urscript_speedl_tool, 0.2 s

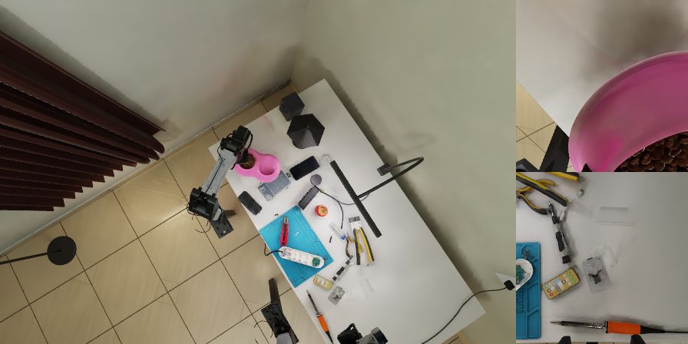R 349 1051 -442, 39 88 26, 53 1 -85, 37. L -104 1224 227, -2 100 -3, 100 2 0, 12. Camera 1360, -1 99 14, 100 1 0

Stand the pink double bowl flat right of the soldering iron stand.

speedl(in_tool([0.000, 0.000, 0.000, 0.00, 0.00, 0.00]), a=5) # right
rq_move(157) # right
speedl(in_tool([-0.119, 0.074, 0.002, 0.00, -0.01, 0.28]), a=5) # left
rq_move(242) # left
